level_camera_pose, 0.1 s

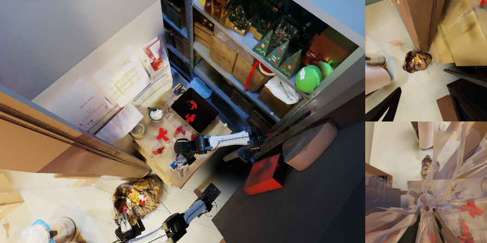R -18 1157 86, -43 81 -40, -67 2 74, 24. L -288 1230 -230, -19 87 46, 92 -1 40, 95. Camera 1351, 0 96 27, 100 0 0
R495789272457581460433502574024 L428808192481587546592499540095

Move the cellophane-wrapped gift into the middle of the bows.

R495785271455578457432501573000
